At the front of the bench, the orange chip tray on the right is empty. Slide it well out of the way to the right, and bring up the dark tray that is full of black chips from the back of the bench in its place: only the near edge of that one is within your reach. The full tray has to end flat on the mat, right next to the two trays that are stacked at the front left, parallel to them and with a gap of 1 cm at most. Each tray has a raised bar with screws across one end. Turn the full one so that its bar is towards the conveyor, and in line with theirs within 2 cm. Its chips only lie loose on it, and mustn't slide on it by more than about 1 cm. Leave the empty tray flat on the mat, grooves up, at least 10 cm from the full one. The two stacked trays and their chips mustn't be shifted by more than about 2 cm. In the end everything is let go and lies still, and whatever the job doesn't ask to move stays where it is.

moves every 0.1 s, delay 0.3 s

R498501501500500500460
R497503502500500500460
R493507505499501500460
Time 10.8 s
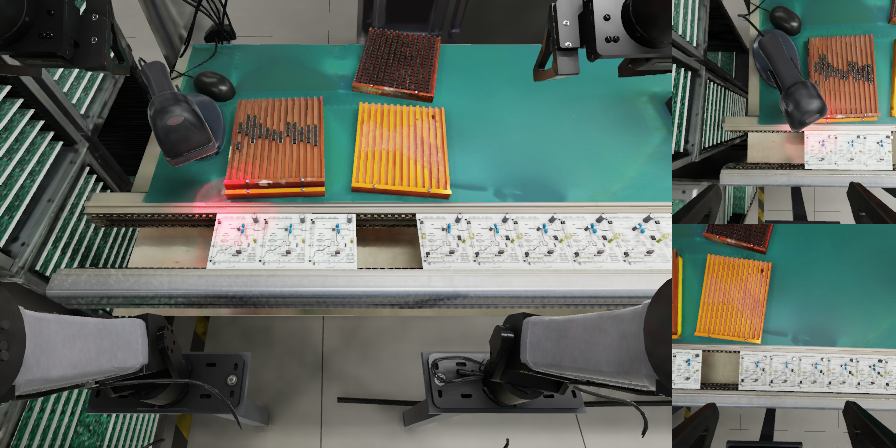C558 R567566340501588548600497502092 L430566339499587549600501501092

R489511508498502499460
R481517513497502499460
R479522518496504498476
R477527522496506498494
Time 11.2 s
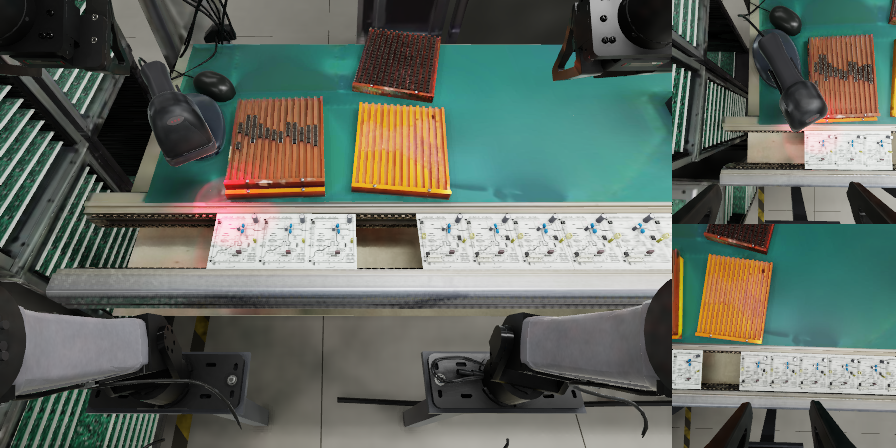C558 R565568341501588547600498504024 L430566339499587549600501501092

R477529524496507498500
R478527524497508497500
R478526524497508497500
R477526524497508497500
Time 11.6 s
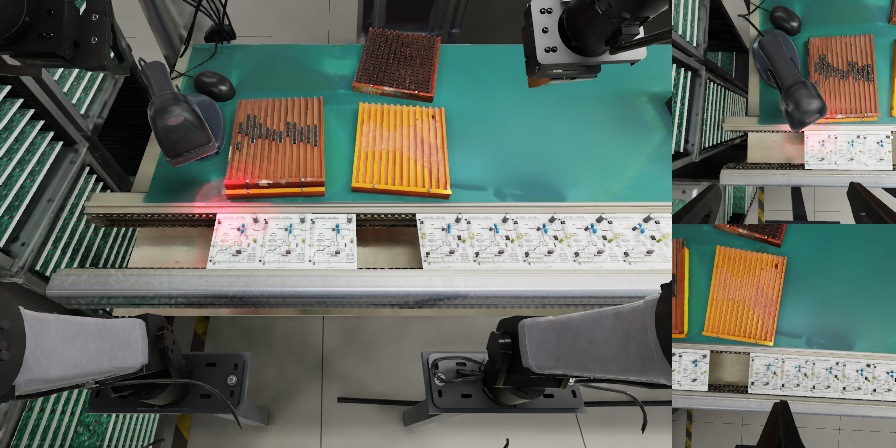C558 R556575346501591542600497505000 L430566339499587549600501501092

R476528524497508497500
R484521518498507497500
R484522518498507497500
R482523518497507497500
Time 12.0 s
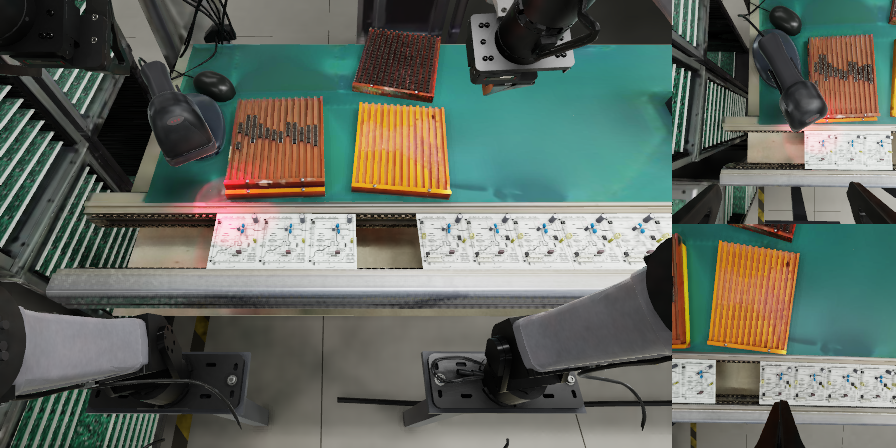C558 R546583353503592538600495503000 L430566339499587549600501501092

R476527521496507496500
R481521517498506497500
R481515520500506497500
R480512522501506497500
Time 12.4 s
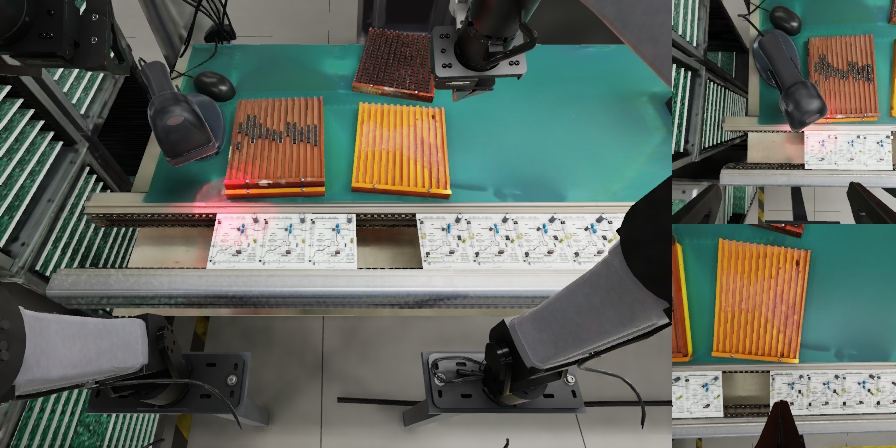C558 R539592358506594532600493500000 L430566339499587549600501501092

R474517525499506497500
R480516519499505497500
R481517518498505497500
R481516519499505497500
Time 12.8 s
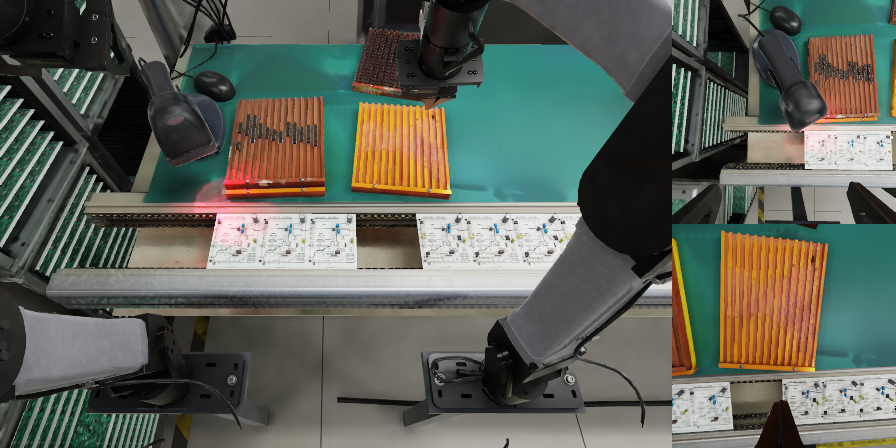C558 R531598364509595529600492497000 L430566339499587549600501501092

R476518522498505497500
R474524520497505496500
R473525519496505495500
R479521514496505495500
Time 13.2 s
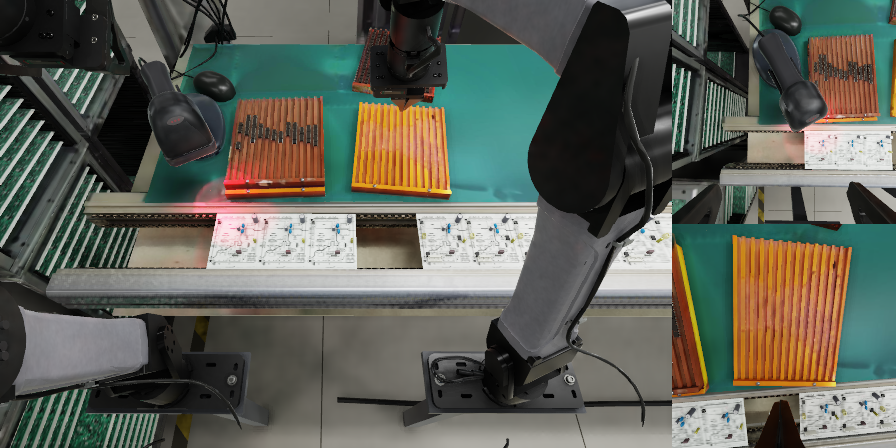C558 R524605370510596527599491495000 L430566339499587549600501501092

R480523513495505495500
R482526510494505494500
R487524506494504494500
R490527502494503494500
